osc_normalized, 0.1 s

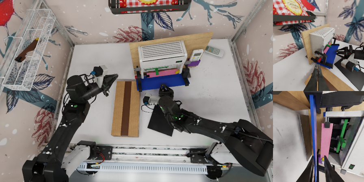R 330 -68 129, 93 15 -34, 34 4 94, 25. L 330 160 253, 64 -75 -17, -76 -65 0, 2. Camera 0 5 853, 39 8 -92, 3 -100 -8

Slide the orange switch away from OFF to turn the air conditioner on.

[-0.042, 0.001, 0.023, 0.034, 0.001, -0.013, 0.47, 0.000, 0.000, 0.000, 0.000, 0.000, 0.000, 1.00]
